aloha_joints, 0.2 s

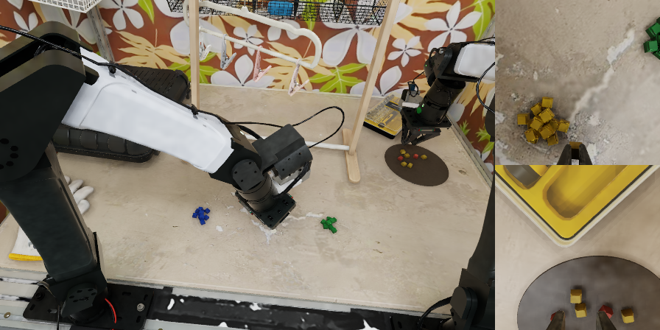R joints -6 131 110 -62 -2 -14, 473 -353 43, 13 2 -99, 14 -99 0, 24. L joints -59 94 53 -23 -6 -14, 201 1 40, 30 -30 -91, -70 -72 0, 7. Camera -162 38 539, 70 4 -71, 9 -100 3
[-1.036, 1.648, 0.917, -0.406, -0.107, -0.241, 0.08, -0.111, 2.279, 1.927, -1.081, -0.030, -0.247, 0.26]

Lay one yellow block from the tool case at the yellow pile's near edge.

[-1.035, 1.645, 0.929, -0.404, -0.098, -0.235, 0.03, -0.111, 2.279, 1.927, -1.081, -0.030, -0.247, 0.26]
